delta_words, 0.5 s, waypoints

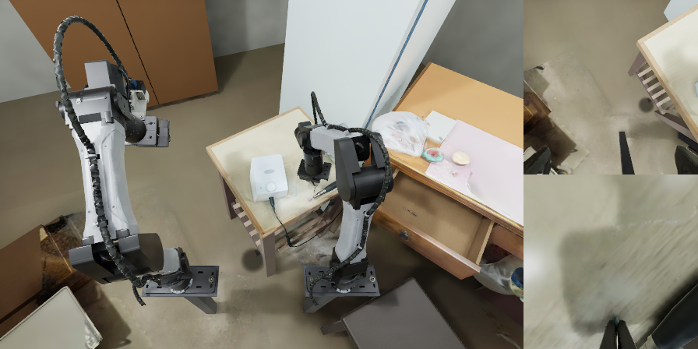R 195 820 492, 21 98 -5, 92 -22 -32, 4. L -278 527 445, -3 88 48, 100 3 2, 93. Camera 835, 1 84 54, 100 -1 0

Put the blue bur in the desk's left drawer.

R left 7 up 40 away 5 tipaway 1 cw 1 close 4 L right 0 tipaway 0 open 1
